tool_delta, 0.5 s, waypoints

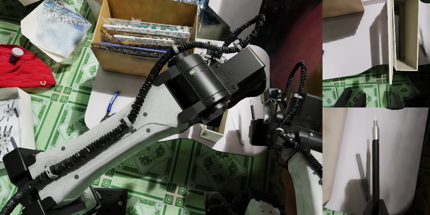R 262 650 154, -5 93 37, 100 7 -3, 7. L 69 498 171, 9 96 28, 95 0 -31, 29. Camera 729, -2 95 32, 100 2 0

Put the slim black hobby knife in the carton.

R553415426505473528493 L478367583498508503499
